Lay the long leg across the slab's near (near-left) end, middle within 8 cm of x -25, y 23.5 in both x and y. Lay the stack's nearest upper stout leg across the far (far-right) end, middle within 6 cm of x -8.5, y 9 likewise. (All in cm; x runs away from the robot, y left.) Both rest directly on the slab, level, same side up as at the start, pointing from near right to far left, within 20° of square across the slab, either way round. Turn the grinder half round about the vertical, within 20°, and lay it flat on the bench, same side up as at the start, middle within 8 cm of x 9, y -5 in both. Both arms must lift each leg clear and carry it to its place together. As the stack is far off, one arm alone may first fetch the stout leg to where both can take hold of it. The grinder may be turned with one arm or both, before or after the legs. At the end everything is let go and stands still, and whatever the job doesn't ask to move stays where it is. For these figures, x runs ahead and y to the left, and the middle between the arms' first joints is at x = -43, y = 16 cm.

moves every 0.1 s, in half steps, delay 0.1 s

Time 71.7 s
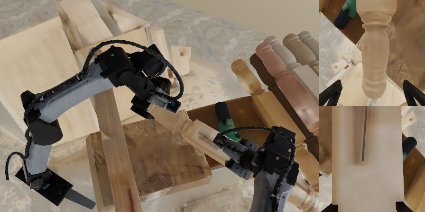C560 R560684311480587545557473578057 L504668346542591503445528421093

R495498498 L509508507
L506508504
L503506503
hold
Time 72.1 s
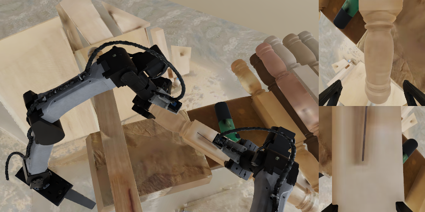C560 R560684311479587545556473578057 L505669347542591504445529422093

hold
hold
R500504500 L506522489495496508500
R500508500 L508542477489494517500
R500512500 L514568471487494522500
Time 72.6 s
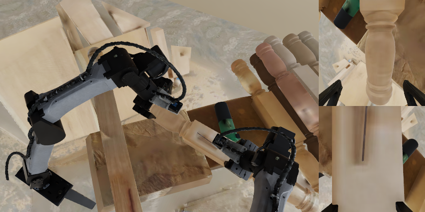C560 R559685310479587545556473578057 L507670347541591504444528422093

R501512502 L508580471486492525500
R503508503 L499562481488490520500
R504506505 L497552493491490514500
R504508505 L497548497494492511500
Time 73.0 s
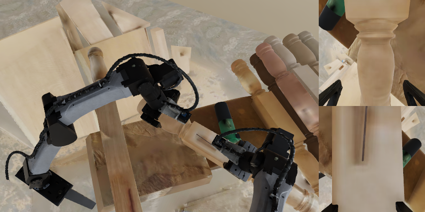C560 R559686310478587544556475579057 L510680343533594500443520420093

R504508505 L500550500495494508500
R505508502 L502548499496494506500
R505506502 L504542500496496506500
R505506502 L506534500497496503500
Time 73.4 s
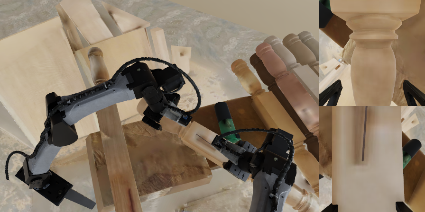C560 R559687310477586545556474579057 L510686343530595500443517419093

R507504502 L506526500
R507504502 L504526499
R507504502 L501528497497496503500
R506502500 L499530498496496506500
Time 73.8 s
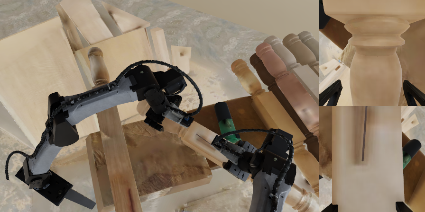C560 R559687311477586545556474579057 L512688344531595500444518420093

R506502500 L497526497496496506500
R506502498 L495520498496496506500
R506502498 L494514496497496503500
R506500498 L492512497497496503500
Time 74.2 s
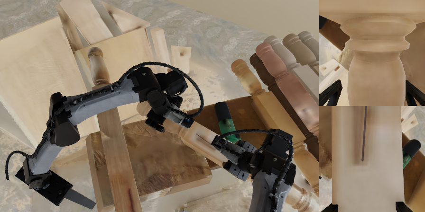C560 R559687311477586545556473578057 L513690344531595500443518420093

R504500499 L492512497496496506500
R504500499 L492508495498496505500
R504500499 L492506495497496503460
R504500499 L492506497497498503460
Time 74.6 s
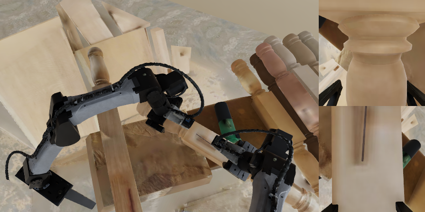C560 R559687311477586546556473578057 L513691344530595500444517419075

R504500499 L492504497497498503460
R503500497 L496500500498498501460
R503500497 L496500500498498501460
L496500500498498501460
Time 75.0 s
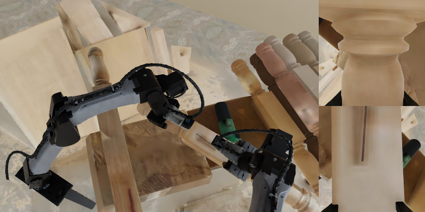C560 R559687311478586546556473578057 L512692343529596499444516419057

L496500500
L496500500
hold
L497500497
L497500497
L497500497
hold
L497500497
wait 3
L497500497
hold
R502476499504502494490 L500476500506500498490
R502450499509502490490 L501450502510500494490
R484428502516508485490 L491428516516506487490
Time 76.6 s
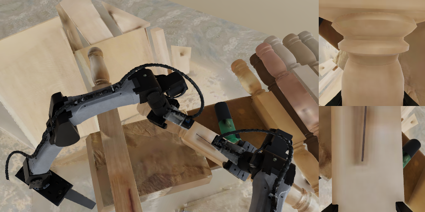C560 R559687310478587545557474578057 L512692343529596499444516419057

R468406506523512482490 L483404532523510482490
R443414520525520482490 L470408556524520480490
R424436530525526486490 L459424572521524481490
R432468535520524490490 L459454572514522486490
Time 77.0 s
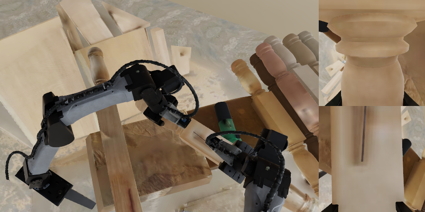C560 R551676308490586551561465571057 L508682345534594502437525427057

R434486540516526492490 L466474573510524487490
R437488543516528487490 L474478577509526484490
R446480542518526485490 L481472574510524481490
R443476541519528482490 L481464574512526480490
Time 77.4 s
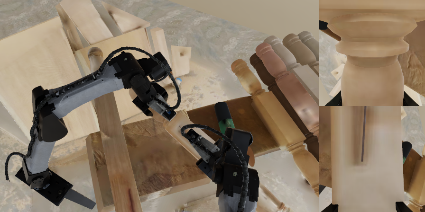C560 R538677310497586551571466561057 L501683353534594497427524437057

R440474540520528479490 L481462574511526479490
R447476540520528479490 L485462568511524479490
R442480539518528480490 L485464568509526479490
R445484541515528479490 L487468567507526480490
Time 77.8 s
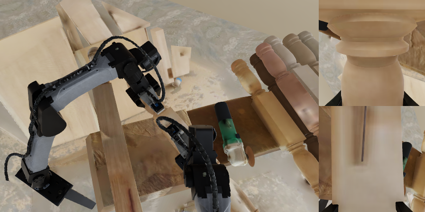C560 R526676312506585553578463550057 L495682360536593493419527448057

R452488542514526480490 L493474565507524480490
R471508541509520484490 L498500555502518489490
R488524537504514488490 L504516544498510494490
R501530530500512489490 L512522536497508497490
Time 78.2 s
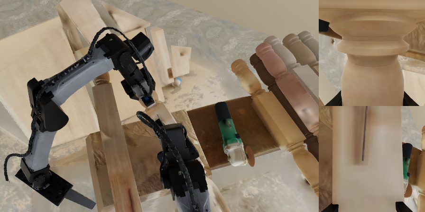C560 R517677314510584553583464542057 L492683365535593489414527457057

R507530529502508489490 L512520532499504496490
R508528527503506490490 L506516528499500496490
R508528527503504490490 L504512526499498498490
R508528527503502490490 L504512526
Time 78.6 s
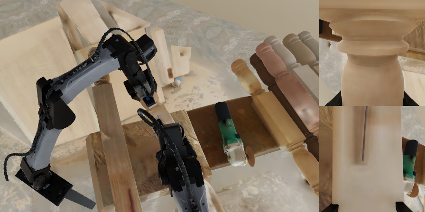C560 R517680314510585551585466540057 L493687365533593486412525459057

R511528528503502490490 L505514528501498497490
R511530528505502490490 L506512528501496497490
R511530528505502490490 L505514528
R511528528505502490490 L506512528
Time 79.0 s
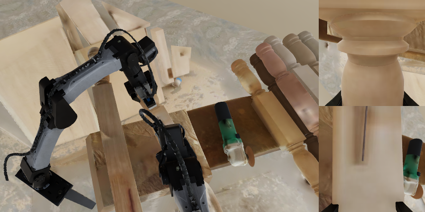C560 R516683314508586550586469540057 L493689365531594484412522459057

R511522528504502488490 L506508528502496495490
R513518527505502485490 L506502528502496495490
R513516529505502485537 L506500528504496494538
R513516529505502485537 L506500528504496494538
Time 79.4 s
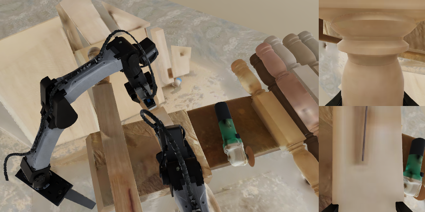C560 R516683314507586550586470540062 L492690365530594484412521458062

R515516527505502485531 L509500529504498494531
R515548501488504485500 L503500520505502496500
R515574483475504486500 L506500510503506497500
R513578478472504489500 L506500498504508499500
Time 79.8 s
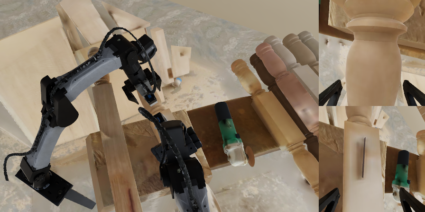C560 R517677321510578562585462535092 L493690370533593486414523454093

R510568477474502493500 L505500496502508499500
R507544478481502496500 L505500496502506499500
R503518486491500499500 L505500496
R501504491 L503500497
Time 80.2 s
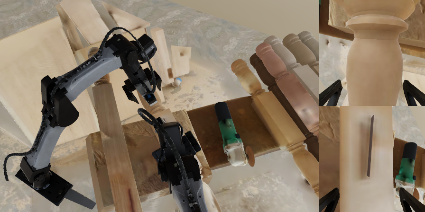C560 R518685318513584553584462539092 L493690370533593486413524456093

R500502496
hold
hold
R498496501
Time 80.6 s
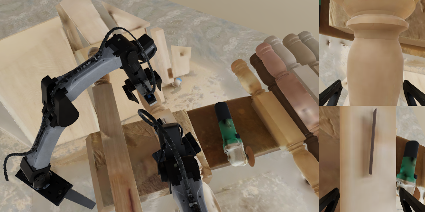C560 R518686318513584552584463539092 L493690370533593486413524457093

R498496501
R498496501
R498496501
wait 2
R500496500
R500476489 L495478504506500493500
R500456477 L490456508511500489500
R500424457 L482420514519500482500
R497398448 L475378518528500472500
R495386444 L469352525534500465500
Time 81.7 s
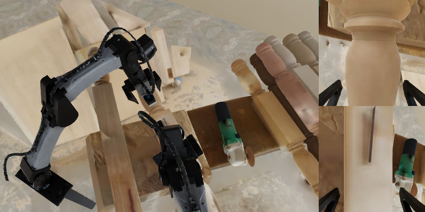C560 R518678313513584553584463540092 L492686369535593488413528459093

R498394439 L465346531534498465500
R501438452496504500500 L475394525525498475500
R505476468492504497500 L487442516516500485500
R504500483490504497500 L495472508507500491500
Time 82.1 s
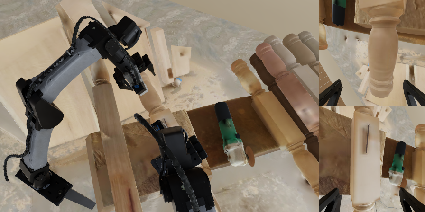C560 R517664306511583555584463540092 L489670373546589500418543463093

R504502494495504498500 L496476506505500492500
R503496501 L496476506505498492500
R500494504 L497476508506498493500
R500494506 L494478507506498493500
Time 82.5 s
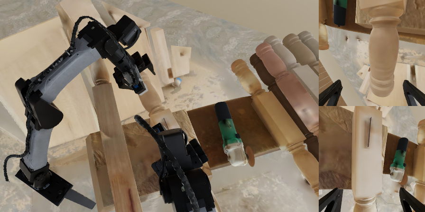C560 R518665304512584552584463540092 L489670373547588500418544463093

R500496506 L493478505504498494500
R500500504 L494482502505500496500
L498490501
hold
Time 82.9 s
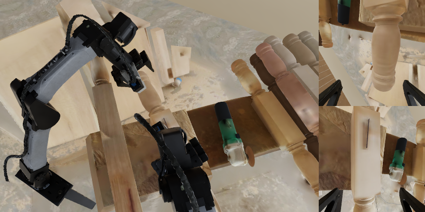C560 R518664305513584553584463539092 L488666374550587503419547464093

L503506501
L503506501
L503506501
L502506499
L503506501
L503506501
L502506499
L502504499
L503506501
L503504501
L503504501
L503504501
L500506500
L500506500
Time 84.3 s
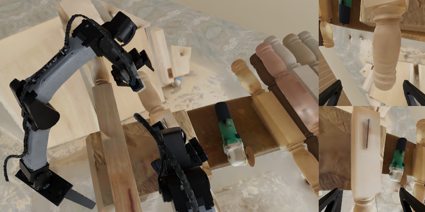C560 R518664305513584553584463539092 L488666374550587503419547464093

L500504500
hold
hold
hold
hold
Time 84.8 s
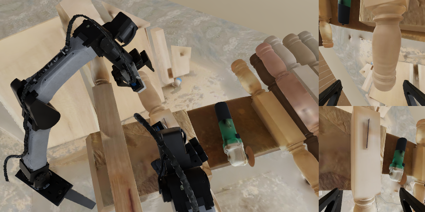C560 R518664305513584553584463539092 L488667374549587502419547464093

done
